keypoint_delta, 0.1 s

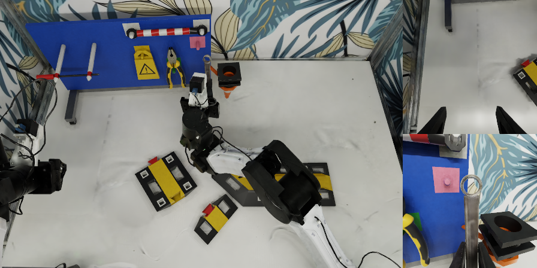R -1 696 538, 22 -5 97, 97 -6 -23, 14. L -358 643 264, 1 82 57, 100 0 -1, 58. Camera 861, -2 88 48, 100 2 0

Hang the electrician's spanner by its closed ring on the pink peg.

R491492501490483498463488508 L500500500505500500496500500
